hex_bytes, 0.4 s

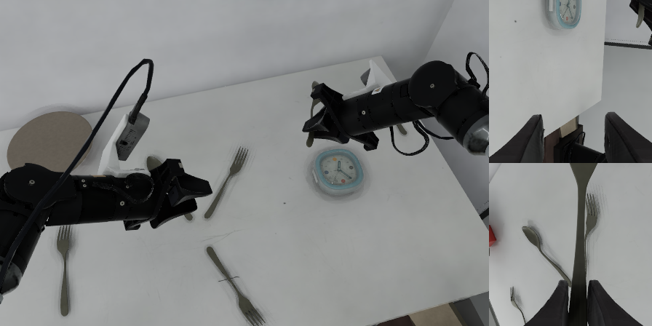R 115 563 416, -60 74 29, 71 67 -24, 10. L -71 530 271, 75 57 32, 55 -82 18, 35. Camera 770, 0 85 53, 100 0 0

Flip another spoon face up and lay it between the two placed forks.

63E68A7DC97F70E962FFF85084F7BE7378435CE9BD
